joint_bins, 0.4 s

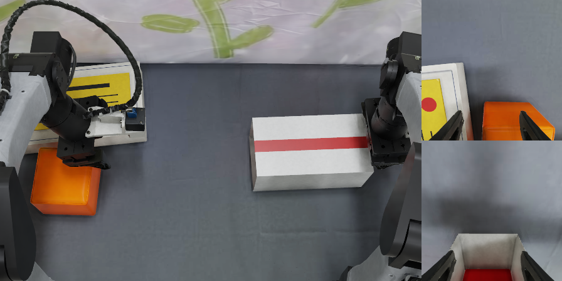R joints -15 98 66 -57 5 75, 285 -318 73, -1 -8 -100, -100 0 1, 74. L joints -2 98 71 -65 21 90, 289 161 102, -6 -35 -94, -100 4 5, 64. Camera -61 -6 954, 39 -2 -92, -4 -100 0

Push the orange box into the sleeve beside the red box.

128 128 128 128 128 128 204 156 131 135 115 115 159 176
